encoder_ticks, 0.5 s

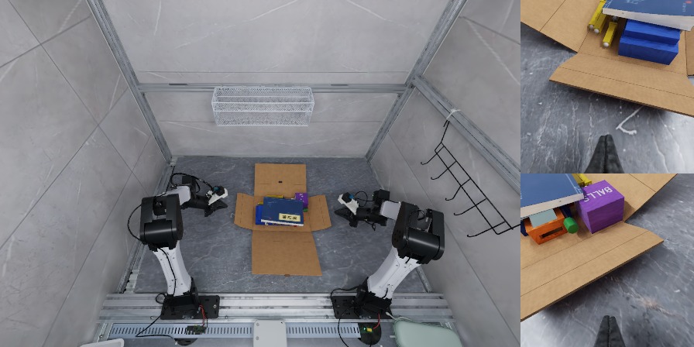R joints -20 108 56 -26 -54 -73, 363 -294 38, 40 71 -58, 86 -51 -4, 0. L joints 6 115 71 -38 54 81, 387 220 52, 19 -79 -58, -97 -23 0, 0. Camera -114 64 889, 64 -1 -77, 0 -100 1
1821,3275,2689,1748,1436,1217,0,2121,3354,2851,1612,2659,2968,0

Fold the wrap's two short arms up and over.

1901,3255,2624,1906,1460,1352,0,2043,3347,2781,1767,2644,2847,0
